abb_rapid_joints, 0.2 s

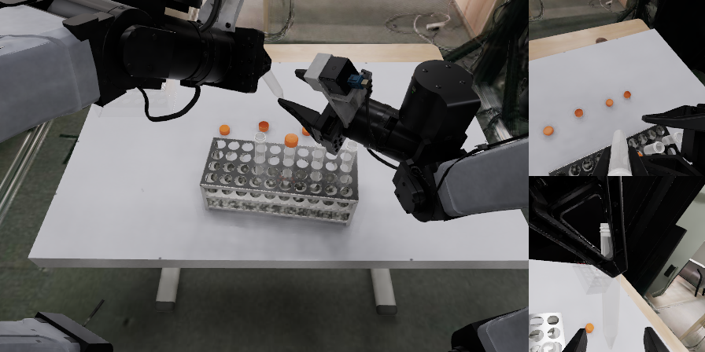R joints 14 88 26 61 -41 -27, 341 -28 204, 57 82 -1, 74 -51 44, 45. L joints -27 76 62 -23 11 -8, 345 22 245, 63 -52 -58, -50 -84 21, 15. Camera -56 14 549, 59 0 -81, 0 -100 0
T_ROB_R: MoveAbsJ [14.5,87.9,25.8,61.0,-40.8,-27.0], vmax, fine, tool0;
T_ROB_R: g_MoveTo 44.8;
T_ROB_L: MoveAbsJ [-26.6,75.6,61.9,-22.6,10.7,-7.9], vmax, fine, tool0;
T_ROB_L: g_MoveTo 14.8;

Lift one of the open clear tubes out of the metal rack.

T_ROB_R: g_MoveTo 44.6;
T_ROB_L: MoveAbsJ [-26.6,75.7,62.4,-22.8,10.6,-7.9], vmax, fine, tool0;
T_ROB_L: g_MoveTo 0.0;
